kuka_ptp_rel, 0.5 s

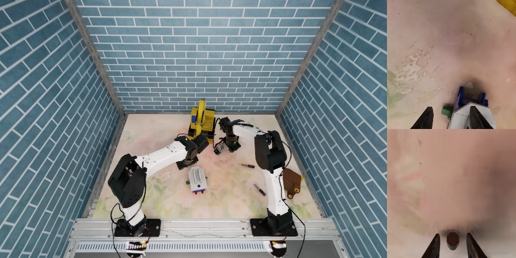R joints 21 131 100 -57 12 -97, 423 -181 17, 9 -19 -98, 88 47 -1, 34. L joints -45 100 77 -61 -19 -71, 279 103 117, 31 15 -94, 46 -89 0, 45. Camera -130 62 874, 64 -1 -77, 0 -100 1

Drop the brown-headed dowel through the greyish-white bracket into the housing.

R: PTP_REL {A1 -0.10, A2 0.02, A3 0.00, A4 0.02, A5 0.00, A6 -0.04}
R: GRIP(34.0)
L: GRIP(45.0)
